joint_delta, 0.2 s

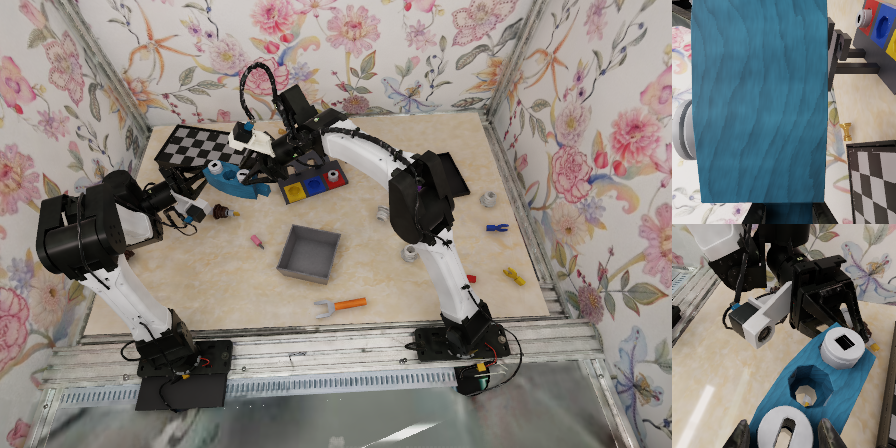R joints 40 129 119 -36 -51 -40, 348 154 222, -16 88 -45, 98 18 1, 40. L joints 19 107 40 66 73 91, 401 267 171, 58 -82 -1, -2 1 -100, 24. Camera -183 -39 834, 53 0 -85, -5 -100 -3

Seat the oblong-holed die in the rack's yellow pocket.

R500508506489503495496 L500500500500500500476
